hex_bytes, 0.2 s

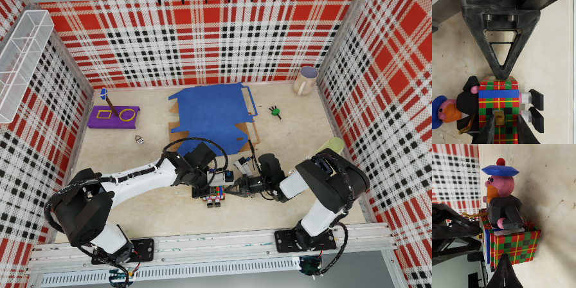R 42 824 295, -93 35 -7, 35 93 9, 0. L -15 796 288, 43 90 0, 6 -3 -100, 26. Camera 874, 0 86 52, 100 0 0

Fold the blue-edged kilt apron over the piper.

8008027FE800800800FFF7F480C8387F57FC7FCBB8
